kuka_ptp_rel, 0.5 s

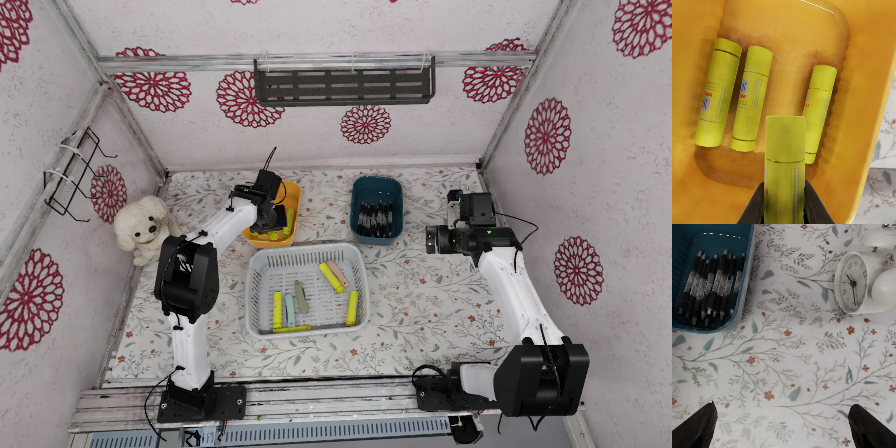R joints 0 75 64 -44 -1 -1, 339 -306 194, 56 0 -83, 1 -100 1, 91. L joints -19 120 98 -44 -4 -25, 467 157 83, 36 -5 -93, 10 -99 9, 23. Camera -113 1 951, 55 -3 -83, -4 -100 1

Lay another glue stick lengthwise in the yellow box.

R: GRIP(91.8)
L: PTP_REL {A1 3.04, A2 8.18, A3 -0.23, A4 7.89, A5 3.89, A6 6.13}
L: GRIP(12.4)
